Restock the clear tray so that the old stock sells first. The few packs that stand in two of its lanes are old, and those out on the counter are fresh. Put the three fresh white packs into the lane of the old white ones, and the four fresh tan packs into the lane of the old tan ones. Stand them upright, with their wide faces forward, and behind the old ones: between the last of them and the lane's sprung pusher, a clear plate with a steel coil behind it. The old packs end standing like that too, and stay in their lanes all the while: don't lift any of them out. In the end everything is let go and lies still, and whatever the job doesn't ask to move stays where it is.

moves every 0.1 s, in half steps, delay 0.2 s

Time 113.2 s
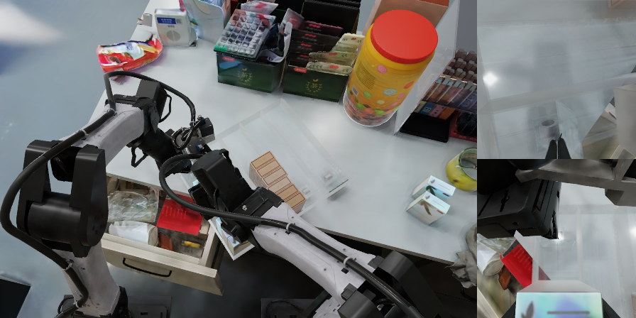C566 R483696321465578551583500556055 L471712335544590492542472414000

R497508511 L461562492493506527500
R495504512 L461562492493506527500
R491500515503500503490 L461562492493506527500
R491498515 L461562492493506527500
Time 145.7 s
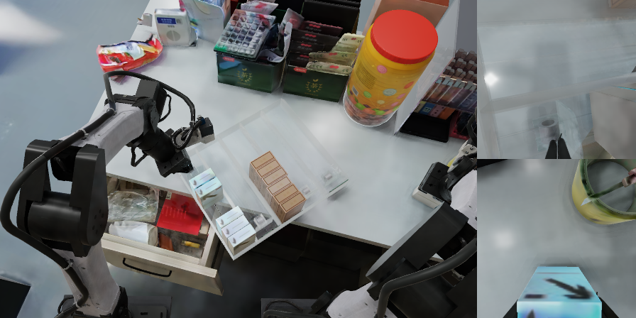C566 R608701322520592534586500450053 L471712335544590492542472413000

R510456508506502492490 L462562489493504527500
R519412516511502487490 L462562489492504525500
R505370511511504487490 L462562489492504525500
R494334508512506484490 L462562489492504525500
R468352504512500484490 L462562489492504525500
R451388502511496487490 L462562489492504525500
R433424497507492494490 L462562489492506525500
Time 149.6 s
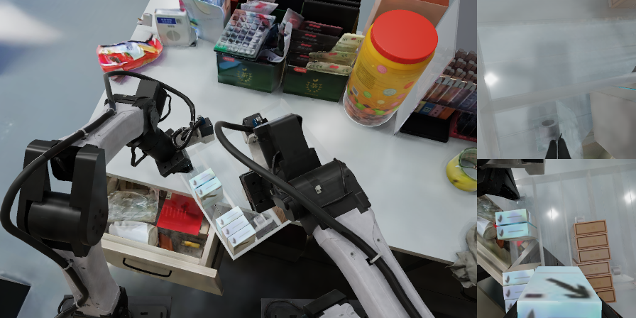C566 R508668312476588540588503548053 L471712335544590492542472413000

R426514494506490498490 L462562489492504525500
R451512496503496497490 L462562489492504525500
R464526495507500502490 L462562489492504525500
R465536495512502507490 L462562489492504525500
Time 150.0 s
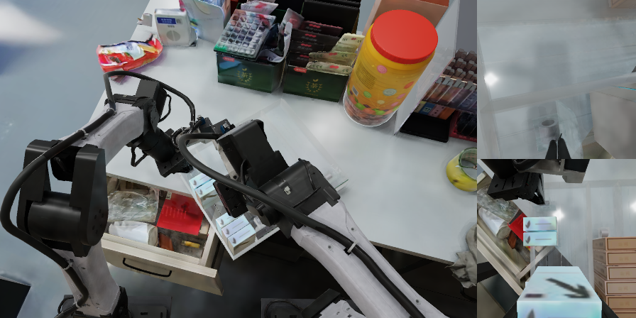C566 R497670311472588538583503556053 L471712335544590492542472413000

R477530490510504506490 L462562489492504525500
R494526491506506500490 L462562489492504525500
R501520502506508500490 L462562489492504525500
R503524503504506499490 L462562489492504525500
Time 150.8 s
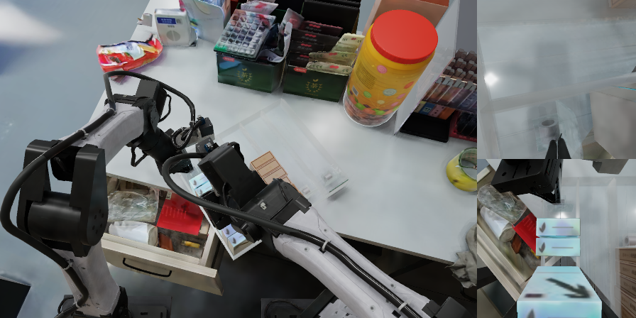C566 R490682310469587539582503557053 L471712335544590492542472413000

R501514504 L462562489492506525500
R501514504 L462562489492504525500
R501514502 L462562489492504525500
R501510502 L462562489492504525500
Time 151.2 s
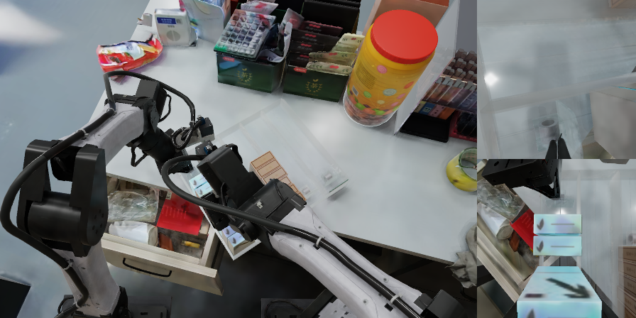C566 R490686310471588538582503557053 L471712335544590492542472413000

R501504502 L462562489492504525500
L462562489492506525500
R501496502 L462562489492504525500
R501496502 L462562489492504525500
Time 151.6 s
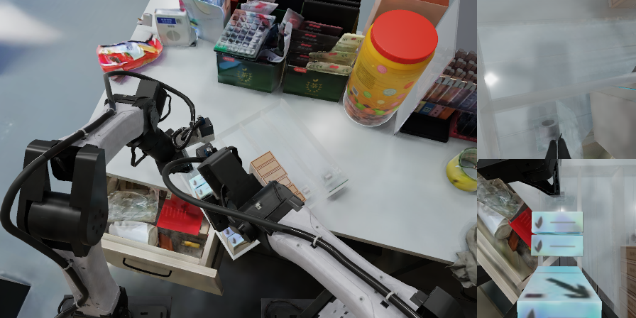C566 R490687310471588537582503557053 L471712335544590492542472413000

R503496503 L462562489492504525500
R503496503 L462562489492504525500
R501496504 L462562489492504525500
R501496504 L462562489492504525500
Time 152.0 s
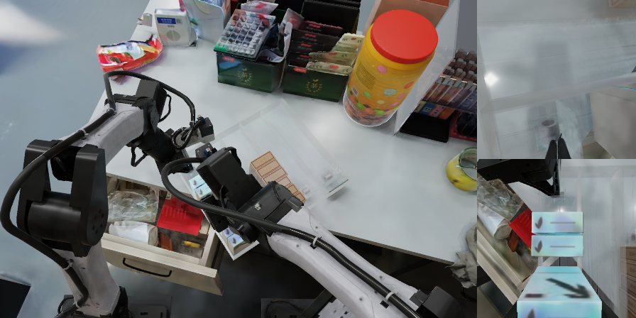C566 R490687310471588538582502557053 L471712335544590492542472413000

R501496502 L462562489492506525500
R503496503 L462562489492504525500
R502496501 L462562489492504525500
R501496502 L462562489492504525500
R501496504 L462562489492504525500
R503496503 L462562489492504525500
R501496502 L462562489492504525500
R501496502 L462562489492504525500
R501496502 L462562489492504525500
R501496502 L462562489492504525500
R501496502 L462562489492504525500
R503496503 L462562489492506525500
R502498501 L462562489492504525500
L462562489492504525500
L462562489492504525500
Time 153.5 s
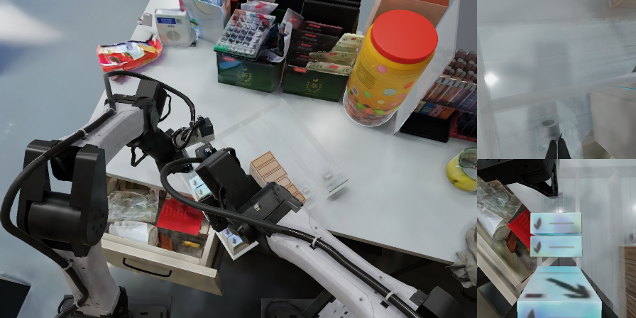C566 R490687310472588539583502556053 L471712335544590492542472413000

R500496500 L462562489492504525500
R500496500 L462562489492504525500
R498502501498500499490 L462562489492504525500
R498508499497498497490 L462562489492504525500
R498508499 L462562489492504525500
R498510501495498497490 L462562489492504525500
R500514500495500495490 L462562489492506525500
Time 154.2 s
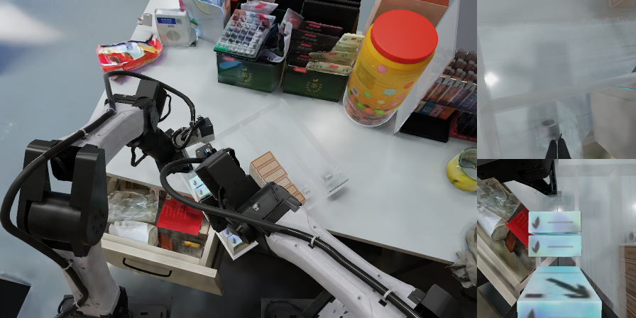C566 R490688310473588538583501556053 L471712335544590492542472413000

R500512500495500495490 L462562489492504525500
R500512500495500495490 L462562489492504525500
R498512501495500495490 L462562489492506525500
R498510501 L462562489492504525500
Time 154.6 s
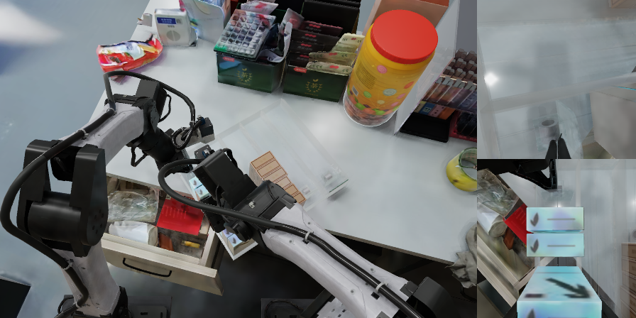C566 R490691310475590536583501556053 L471712335544590492542472413000

R500508500497500497490 L462562489492504525500
R500510500497498497490 L462562489492504525500
R500508500 L462562489492504525500
R500514500495498495490 L462562489492504525500
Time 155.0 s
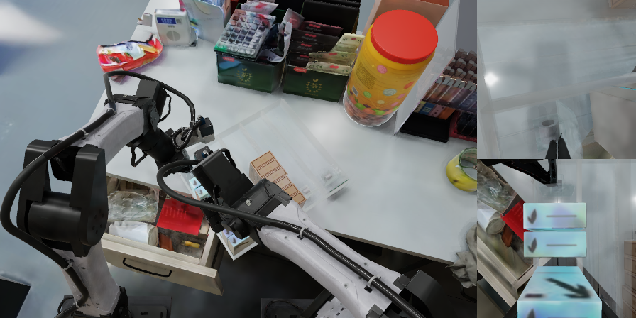C566 R491692310476591535583500556053 L471712335544590492542472413000

R500516500495500495490 L462562489492506525500
R500512500495500495490 L462562489492506525500
R497508505 L462562489492504525500
R492506510 L462562489492504525500
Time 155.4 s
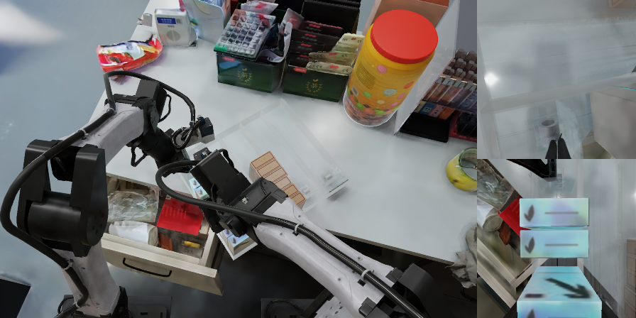C566 R491695310478592532583500556053 L471712335544590492542472413000

R490504511501500502490 L462562489492504525500
R488502516 L462562489492506525500
R488500516 L462562489492504525500
R491504513 L462562489492504525500
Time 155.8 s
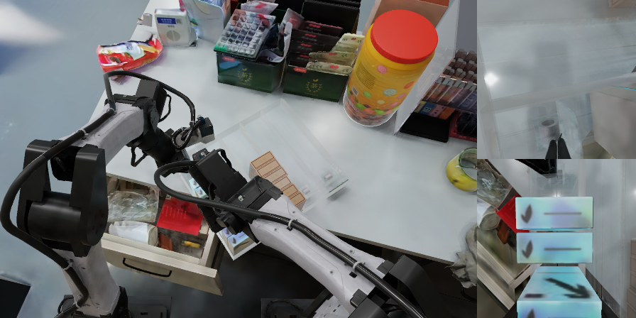C566 R490696311479592532583500556053 L471712335544590492542472413000

R489504513502500501490 L462562489492504525500
R486500516 L462562489492504525500
R489502515 L462562489492504525500
R496508509 L462562489492506525500
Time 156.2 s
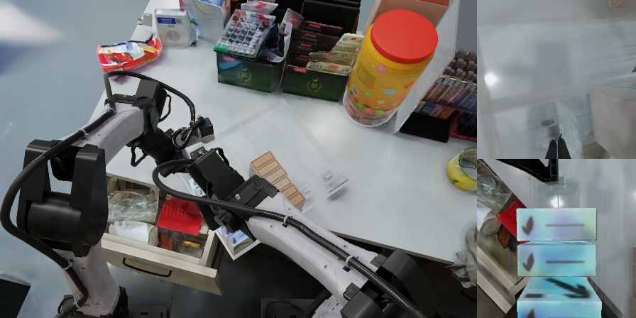C566 R488697312478592533583500556053 L471712335544590492542472413000

R498510507498500499490 L462562489492504525500
R499508504 L462562489492504525500
R501512502495500497490 L462562489492504525500
R501514502495500497490 L462562489492504525500
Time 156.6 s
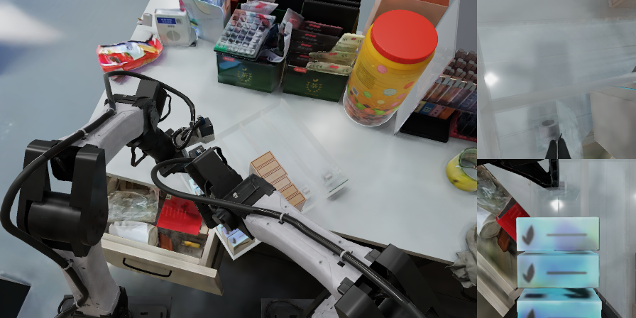C566 R488699313478592533583500556053 L471712335544590492542472413000

R501514502495500497490 L462562489492506525500
R500500500500500500490 L462562489492504525500
L462562489492504525500
L462562489492504525500
L462562489492504525500
R502500501500500500522 L462562489492504525500
R502500501500500500522 L462562489492504525500
R501500502500500500514 L462562489492504525500
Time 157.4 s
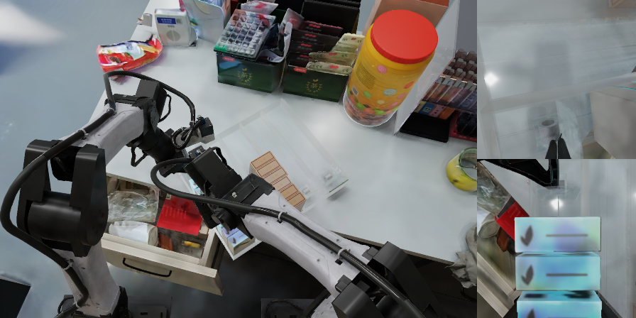C566 R488699313478592533583500556056 L471712335544590492542472413000

L462562489492504525500
R496470507503500503500 L462562489492504525500
R491442513508500508500 L462562489492504525500
R485416521513500511500 L462562489492504525500
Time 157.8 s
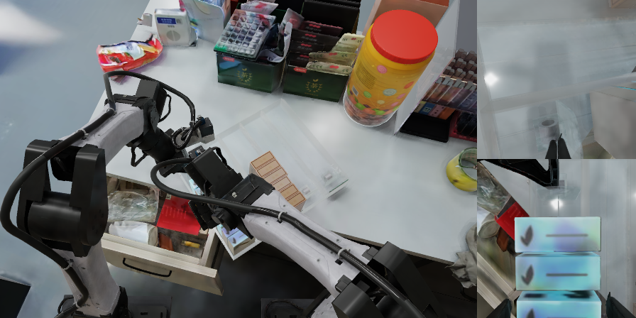C566 R488699313479592532583500556073 L471712335544590492542472413000

R494394524514502513500 L466562482493504527500
R514390521511502510500 L471562475493504527500
R527396518510502508500 L473562470493504527500
R546414517510500508505 L478560462491504527500
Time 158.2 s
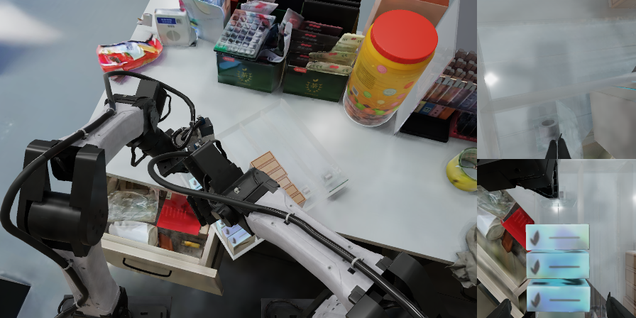C566 R488691314478591534583500555073 L471712335544590492542472413000

R559430513508496506505 L479560460491504527500
R573442510505494503500 L479560458491504527500
R541454508505490505500 L472560466493504527500
R539454508508488506508 L472560466493504527500
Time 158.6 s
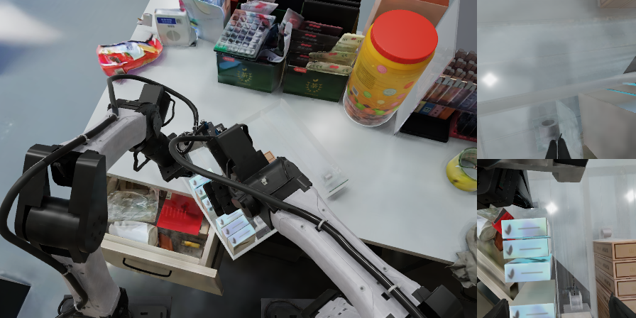C566 R499681316480591537586498551078 L473712332544590492541472413000

R550454510507488504508 L474558463493502527500
R567448511507490504500 L475558459491502527500
R542454510510488506500 L472558466491502527500
R541458508507486504507 L474558465491502527500
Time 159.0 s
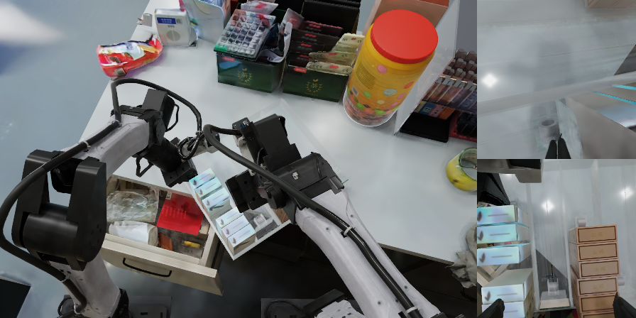C566 R510678317482591537587498549085 L475712329544590492541473413000

R551462507503486503507 L475556461493502527500
R548464510503488503500 L475556461493502527500
R519466509507486504500 L479554458493502527500
R495474505506484507500 L481552458494500526500
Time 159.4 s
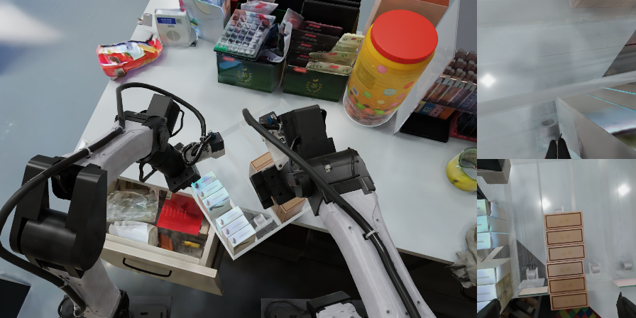C566 R521675318483592536587497549091 L477712326544590492540472413000

R490476503506488507500 L484550455494500526500
R490476503505492505500 L484548455494500526500
R492478502505492505500 L475548467494500526500
R492478502505494505500 L469548477494500526500
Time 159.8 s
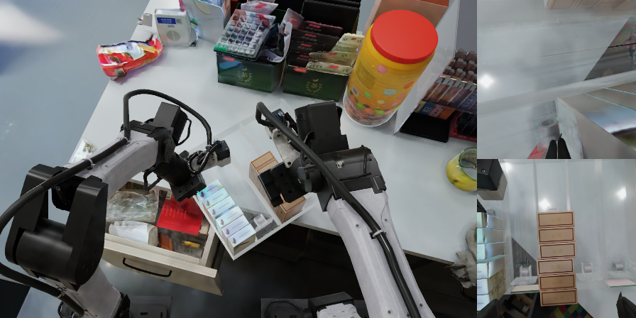C566 R523674318481591537585497552091 L480712321544590492540473413000

R492478502503494505500 L477534490499500519500
R492478502503494505500 L485520500503500512500
R492478502503494505500 L492506510508500506500
R493478504505494505500 L499492521511502501500
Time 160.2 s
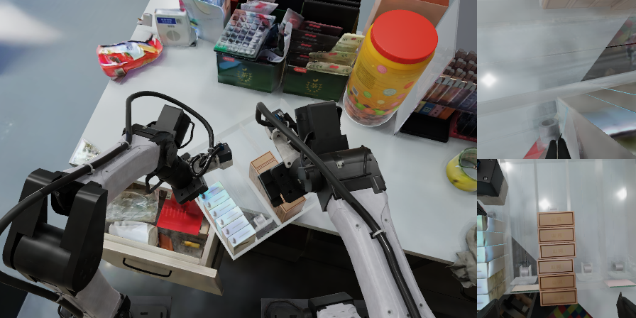C566 R523674318481591536585497552091 L481712320543590493541474412000

R493478504505494505500 L504464532516504498500
R493478504505494505500 L510438545524504496500
R493478504506494507500 L512424553527506493500
R493478504504496507500 L502402547525504493500
R493478504503496505500 L493386537520504497500
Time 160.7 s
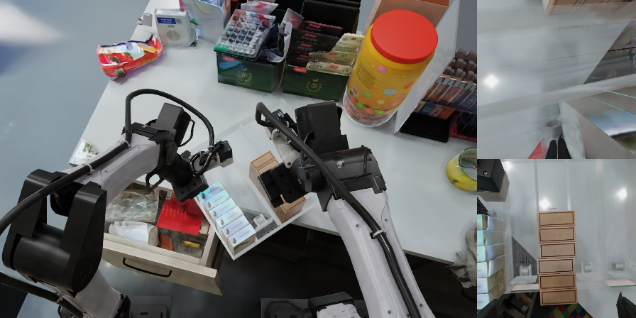C566 R523674318481591536585497553091 L481711323543590496540477412000

R493478504505496505500 L490386534520504497500
R493478504505496505500 L481386536521504494500
R493478504503496505500 L471394524518502497500
R493478504503496505500 L471400522518502497500
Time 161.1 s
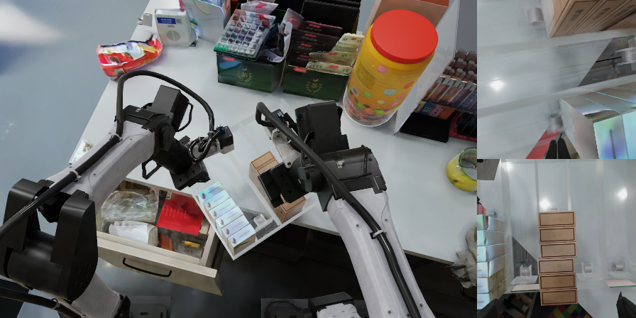C566 R522674318481591536585497553091 L481699325543590497539478411000

R493478504505496505500 L478410520519504495500
R493480504503496505500 L477424516519504495540
R492480502503496505500 L478434510517504495540
R493480504503496505500 L479438508517504495540
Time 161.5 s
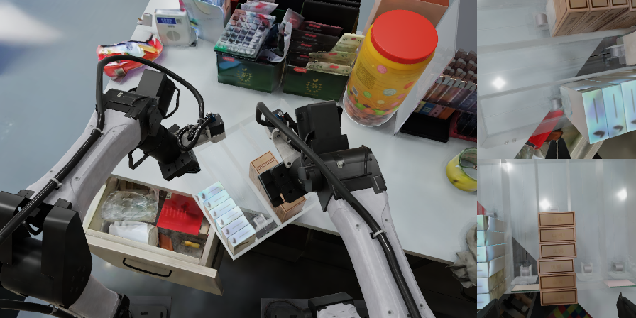C566 R522674318481591536585497553091 L477690326543590498539479411008

R493480504503496505500 L482440509517504495540
R493480504503496505500 L484442508517502495540
R493480504503496505500 L486444508517502495525
R493480504503496505500 L486444508515502496509
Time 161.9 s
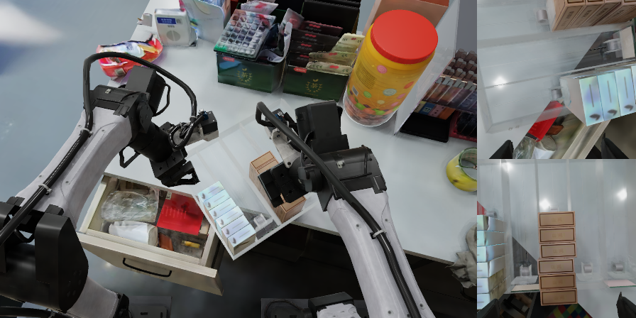C566 R522674318481591536585497553091 L474687325543590498539479410074

R494484502503496505500 L486444508515502496500
R496490501 L488448509515502496500
R498494499 L492452508515502496500
R500496500 L494454510515502496500
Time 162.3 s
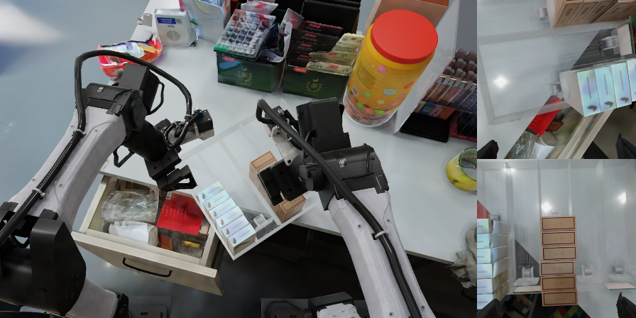C566 R522672319479590537584498554091 L472684325543590498539480410091

R500496500 L494456510515502496500
R500496500 L495456512515502496500
R500496500 L494456510515502496500
R500496500 L494456510515502496500
R500496500 L494458510515502496500
R500496500 L496458509515502496500
R500496500 L496458509514502496500
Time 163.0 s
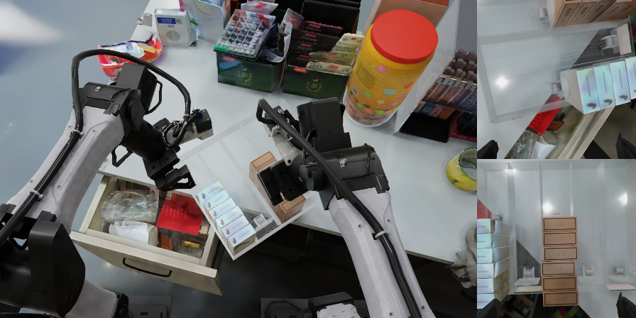C566 R522672319478590537584498554091 L472684325543590499539480410091

L496458509514502496500
L496458509514502496500
L496460509514502496500
L496460509514502496500
L496460509514502496500
L496460509514500496500
L496460509514500496500
L496466509514500496500
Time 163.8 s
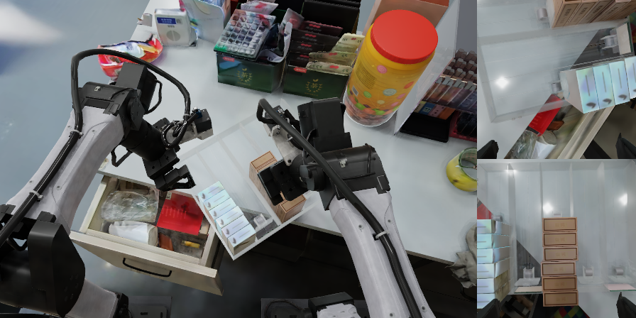C566 R522671319478590538584498554091 L472683325543590499538481410091

L496474507510502497500
L495476505509502496500
L498476507509502496500
L498476507507500496500
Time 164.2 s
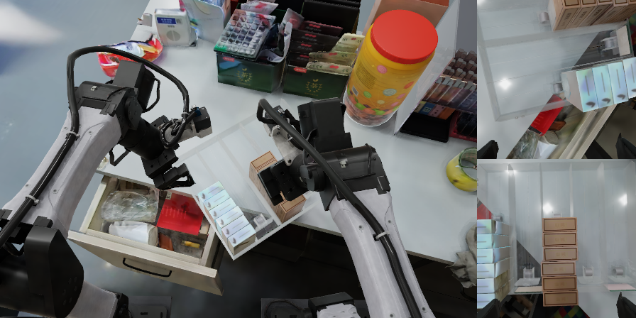C566 R522671319478590538584498554091 L472682325543590501538482409091

L499476504507500496500
L499476504507500496500
L499476504507500496500
L499476504507500496500
L499476504507500496500
L499476504507500496500
L499478504508500498500
L501484504506502498500
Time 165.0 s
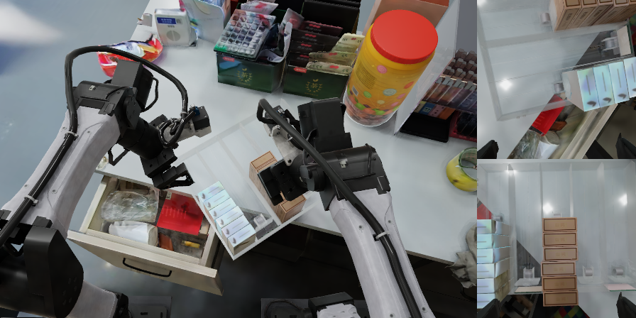C566 R522671319478590538584498554091 L471681325544590502538483409091

L501492502
hold
hold
hold
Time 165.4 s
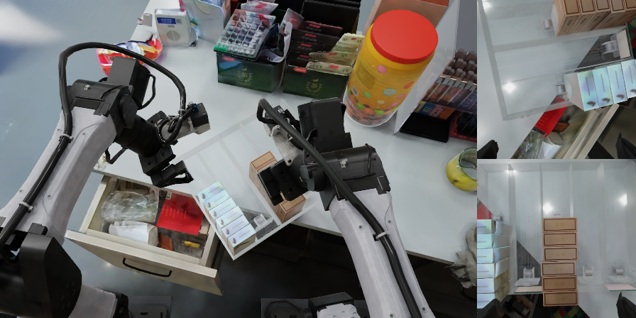C566 R522671319478590538584498554091 L472679326544590504538485409091

hold
hold
hold
hold
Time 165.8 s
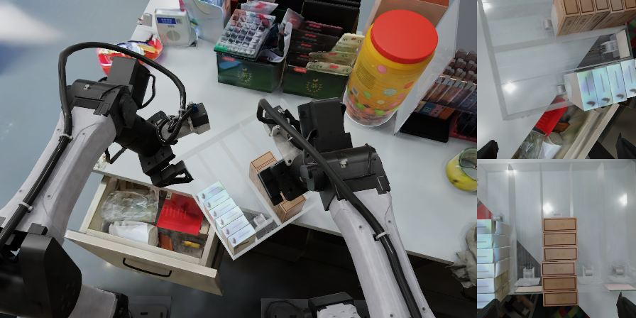C566 R522671319478590538584498554091 L472678326544589504538485408091

done
